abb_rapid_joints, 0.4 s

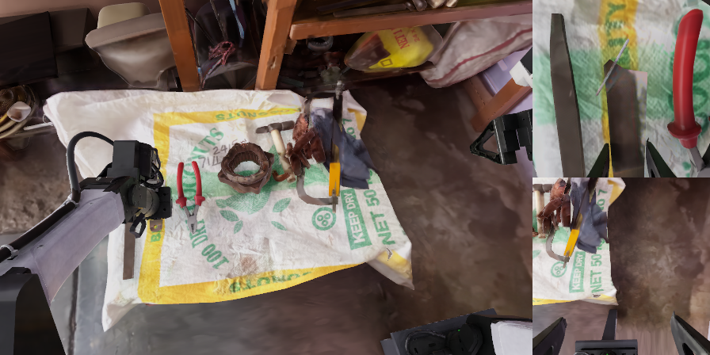R joints -13 77 99 -86 -5 -11, 270 -357 306, 45 -1 -89, -2 -100 0, 92. L joints -11 107 68 -31 -6 -3, 409 250 44, 37 4 -93, -10 -99 -8, 32. Camera 73 58 679, 49 -10 -87, -20 -98 0
T_ROB_R: MoveAbsJ [-13.4,77.4,98.6,-85.6,-5.0,-10.6], vmax, fine, tool0;
T_ROB_R: g_MoveTo 91.8;
T_ROB_L: MoveAbsJ [-11.2,106.9,68.4,-30.8,-5.8,-3.3], vmax, fine, tool0;
T_ROB_L: g_MoveTo 32.3;

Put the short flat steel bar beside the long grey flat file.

T_ROB_L: MoveAbsJ [-10.6,108.8,66.7,-28.8,-6.3,-4.1], vmax, fine, tool0;
T_ROB_L: g_MoveTo 0.0;
